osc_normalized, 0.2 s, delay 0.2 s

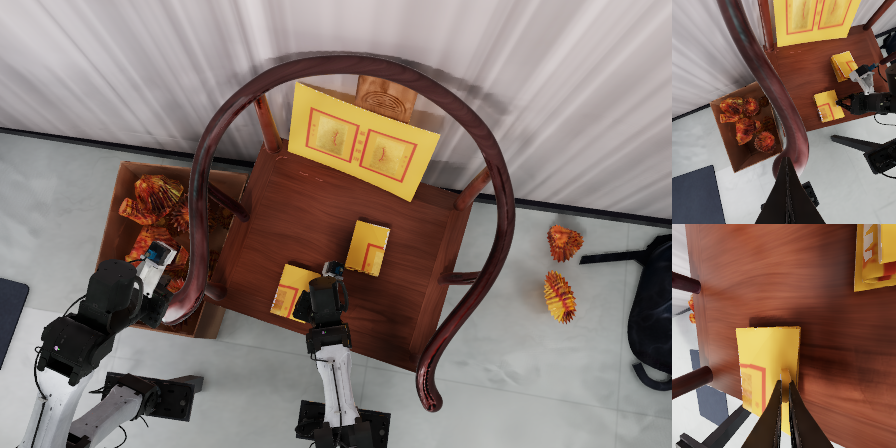R 277 -112 47, 37 33 -87, -15 -90 -41, 8. L 248 146 320, 50 -22 -84, -40 -92 0, 0. Camera 175 -186 1374, 21 3 -98, 14 -99 0

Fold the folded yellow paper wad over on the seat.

[-0.001, 0.000, -0.002, 0.000, 0.000, 0.000, 1.00, 0.000, 0.000, 0.000, 0.000, 0.000, 0.000, 1.00]
